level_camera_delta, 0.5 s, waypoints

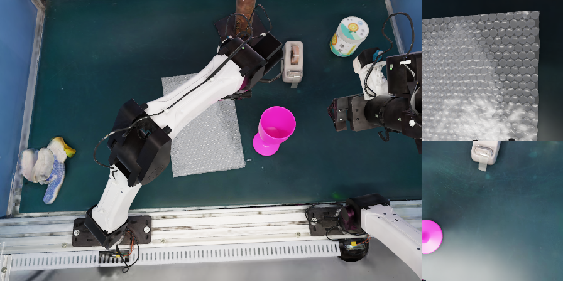R 306 611 270, -10 87 48, 98 0 20, 95. L 26 726 366, -20 93 31, 98 17 12, 21. Camera 831, 0 95 30, 100 0 0

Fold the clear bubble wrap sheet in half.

R500500500500500500501 L491476496501500500521
